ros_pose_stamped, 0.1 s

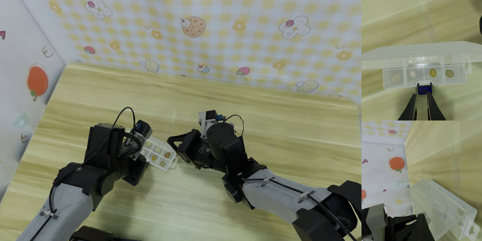R 281 90 90, 36 84 -40, -15 -37 -92, 0. L 234 177 55, 43 -19 -88, -40 -91 0, 15. Camera 61 10 723, 40 9 -91, 11 -99 -5
right_pose: {position: {x: 0.2813, y: 0.0901, z: 0.0898}, orientation: {x: -0.820, y: 0.167, z: -0.112, w: 0.536}}
right_gripper: {position: 0.0000}
left_pose: {position: {x: 0.2336, y: 0.1767, z: 0.0552}, orientation: {x: 0.949, y: -0.200, z: 0.236, w: 0.052}}
left_gripper: {position: 0.0154}

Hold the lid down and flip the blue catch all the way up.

right_pose: {position: {x: 0.2809, y: 0.0870, z: 0.0761}, orientation: {x: -0.827, y: 0.166, z: -0.104, w: 0.528}}
left_pose: {position: {x: 0.2238, y: 0.1781, z: 0.0347}, orientation: {x: 0.953, y: -0.190, z: 0.232, w: 0.047}}
left_gripper: {position: 0.0497}
